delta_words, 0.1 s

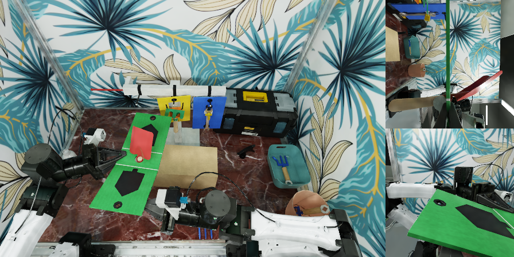R -119 510 167, -98 -15 11, 12 -5 99, 0. L -193 516 310, 95 -1 32, 1 -100 -5, 4. Camera 896, 1 78 62, 100 -2 0

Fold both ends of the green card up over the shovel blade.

R right 9 up 53 away 24 cw 1 tipleft 2 L down 3 tipaway 1 close 4
